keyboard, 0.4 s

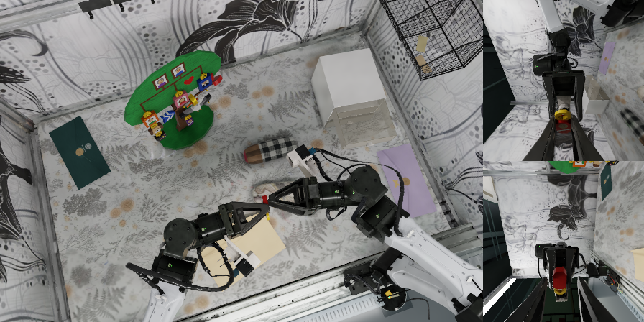R 73 797 148, -100 3 -9, 3 100 -3, 44. L 44 793 126, 94 1 33, -1 100 0, 19. Camera 1112, 0 96 28, 100 0 0

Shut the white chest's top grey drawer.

R> d24 r12 w1 x1 L> x19
